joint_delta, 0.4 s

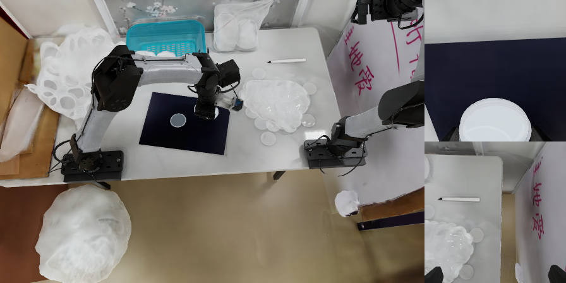R joints -12 75 97 -85 -7 -13, 268 -442 319, 47 2 -88, 3 -100 0, 95. L joints -67 129 98 -59 -1 38, 171 11 22, 2 -1 -100, -97 26 -2, 65. Camera -286 13 872, 37 -1 -93, -6 -100 -1

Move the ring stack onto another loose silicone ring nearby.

L500513498512504500499
